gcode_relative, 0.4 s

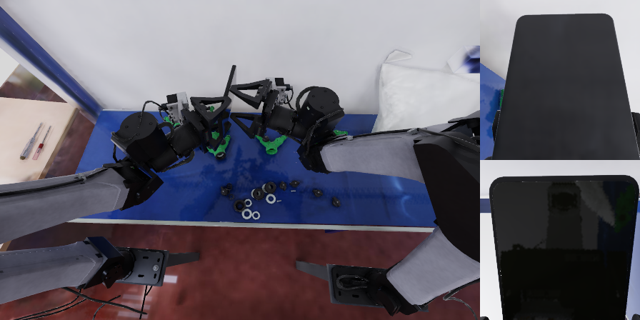R 369 41 195, 31 95 8, 0 8 -100, 91. L 338 64 195, 70 -71 -7, 0 -9 100, 82. Camera 58 -4 548, 42 6 -90, 7 -100 -4

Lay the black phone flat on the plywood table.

T1 G91 G1 X-7.4 Y-43.1 Z-6.4 A-0.1 B0.2 C0.0 S92.0
T2 G91 G1 X-13.6 Y51.1 Z-2.4 A5.6 B2.7 C5.6 S65.5
